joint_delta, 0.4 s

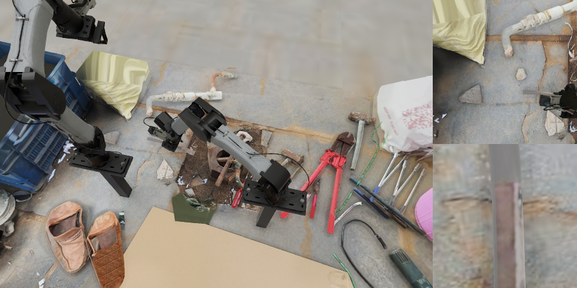R joints 62 172 112 -8 0 -21, 258 172 62, 18 33 -93, 98 -15 14, 17. L joints 12 78 98 -83 5 12, 280 355 617, 46 1 -89, -1 -100 -2, 92. Camera -349 -194 1192, 50 11 -86, 22 -98 0

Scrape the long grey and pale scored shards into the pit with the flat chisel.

R503517517509491486483
